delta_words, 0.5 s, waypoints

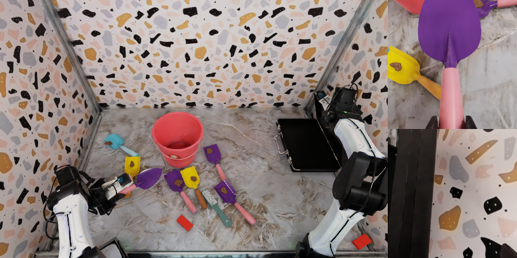R 597 642 617, 64 54 54, 62 -79 6, 84. L -262 744 338, 41 76 50, 52 25 -81, 21. Camera 876, 0 76 65, 100 0 0

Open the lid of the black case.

R left 29 up 24 away 1 tipaway 2 tipright 2 close 1 L left 10 down 63 near 7 tipaway 3 cw 1 tipright 2 close 21
